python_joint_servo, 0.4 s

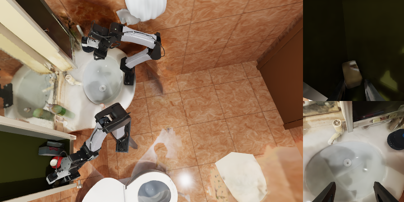R joints 0 38 58 -70 0 0, 177 -224 231, 63 1 -78, 1 -100 -1, 60. L joints 42 74 26 26 -1 1, 277 491 139, 67 64 -38, 68 -74 -4, 32. Camera -188 382 1058, 2 -35 -94, -100 -4 0
right.servo_j([0.002, 0.658, 1.009, -1.230, 0.001, 0.005])
right.gripper.move(0.060)
left.servo_j([0.738, 1.284, 0.460, 0.445, -0.014, 0.021])
left.gripper.move(0.032)

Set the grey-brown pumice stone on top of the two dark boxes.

left.servo_j([0.737, 1.308, 0.464, 0.481, -0.037, 0.026])
left.gripper.move(0.034)
